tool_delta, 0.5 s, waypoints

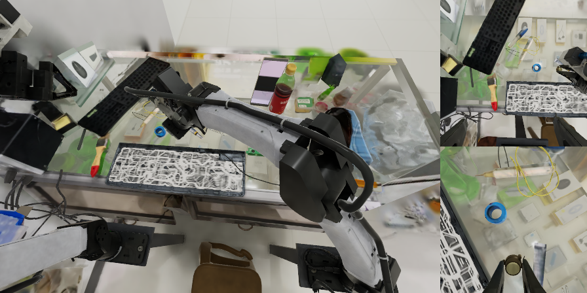R -163 484 322, -46 83 32, 58 1 81, 18. L -347 246 255, 2 88 47, 100 2 -8, 92. Camera 555, -4 89 45, 100 4 0

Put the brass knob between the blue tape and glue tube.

R487495552494497507487 L500500500500500500500
